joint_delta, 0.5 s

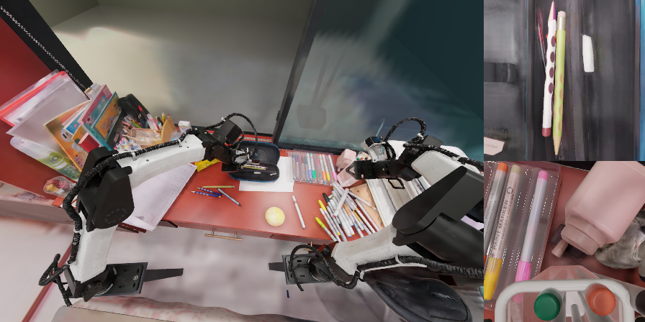R joints -45 99 70 -42 -22 -45, 315 -557 109, 49 4 -87, 7 -100 -1, 81. L joints -45 132 109 -38 11 53, 370 -93 74, 20 -48 -86, -95 12 -28, 27. Camera 17 -62 637, 55 -6 -83, -5 -100 4

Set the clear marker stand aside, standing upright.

R500503498506505501501 L555319270534575481501
